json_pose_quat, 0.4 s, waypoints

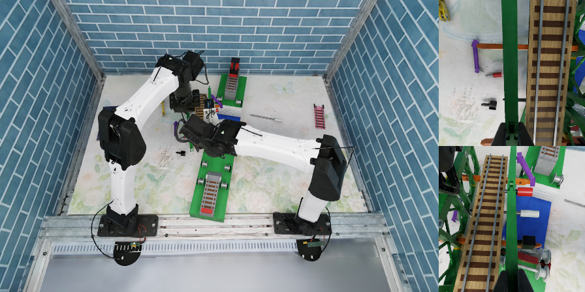R 275 12 205, 72 2 -69, 10 -99 7, 11. L 377 104 183, 17 -4 -98, 8 -99 6, 12. Camera -171 13 890, 49 -3 -87, -1 -100 2
{"right": {"position": [0.275, 0.012, 0.205], "rotation": [0.012, 0.919, 0.057, 0.391], "gripper": 0.011}, "left": {"position": [0.377, 0.104, 0.183], "rotation": [0.025, 0.995, 0.043, 0.083], "gripper": 0.012}}

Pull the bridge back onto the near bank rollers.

{"right": {"position": [0.260, 0.007, 0.204], "rotation": [0.002, 0.903, 0.028, 0.430], "gripper": 0.000}, "left": {"position": [0.362, 0.096, 0.191], "rotation": [0.025, 0.991, 0.028, 0.126], "gripper": 0.000}}
